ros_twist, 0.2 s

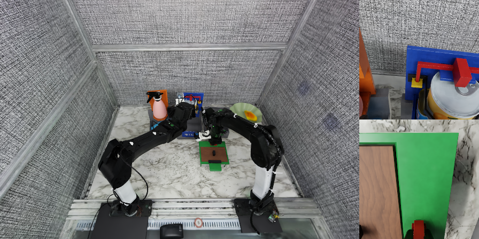R 322 -131 94, 1 0 -100, 100 -4 1, 8. L 436 48 292, 96 -5 -26, -2 -99 10, 93. Camera -156 56 856, 66 1 -75, -1 -100 -2

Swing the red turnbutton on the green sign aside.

right_twist: {linear: {x: -0.002, y: 0.002, z: 0.006}, angular: {x: -0.04, y: -0.02, z: 0.06}}
right_gripper: {position: 0.004}
left_twist: {linear: {x: -0.009, y: -0.007, z: -0.003}, angular: {x: 0.03, y: 0.02, z: -0.05}}
left_gripper: {position: 0.089}
